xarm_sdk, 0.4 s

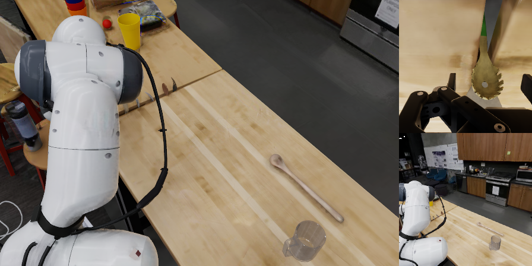R 382 560 28, 54 -11 -83, 19 98 0, 83. Camera -12 -292 919, 46 47 -75, 71 -71 0
arm.set_servo_cartesian([382.2, 559.9, 27.5, 179.9, 33.6, 168.9])
arm.set_gripper_position(788)

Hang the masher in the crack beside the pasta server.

arm.set_servo_cartesian([329.0, 567.6, 61.5, 180.5, 32.4, 170.4])
arm.set_gripper_position(795)
